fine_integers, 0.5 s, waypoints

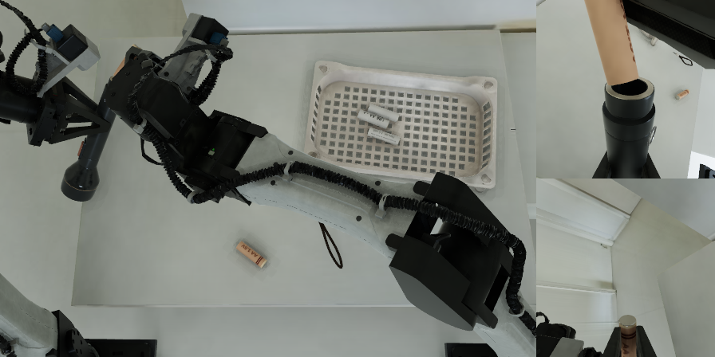R 383 209 198, 82 45 -35, -7 -53 -85, 13. L 323 272 138, 2 -76 -65, -82 -38 43, 21. Camera 1 4 853, 31 5 -95, 1 -100 -5
38315,20855,19775,-19656,6379,-9859,1252,32313,27222,13754,20701,-10658,5161,2112

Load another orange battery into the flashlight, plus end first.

37950,20797,19878,-19804,6296,-9779,0,32373,27069,13862,20604,-10632,5325,0
